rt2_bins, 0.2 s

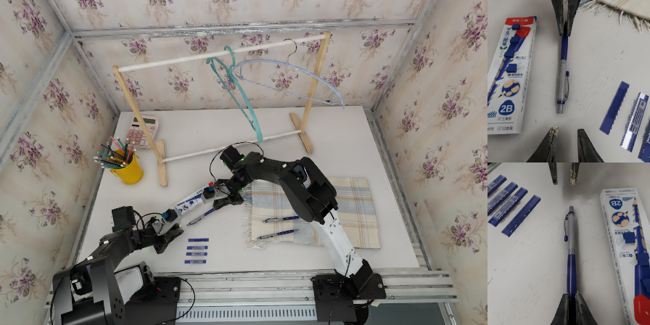R 268 105 25, -37 62 -69, 86 52 0, 8. L 183 229 32, 42 -66 -62, -84 -55 1, 21. Camera -129 -7 923, 54 1 -84, -1 -100 -2

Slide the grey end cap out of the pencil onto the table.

0 128 128 128 128 128 128 255 135 116 124 128 128 128 195
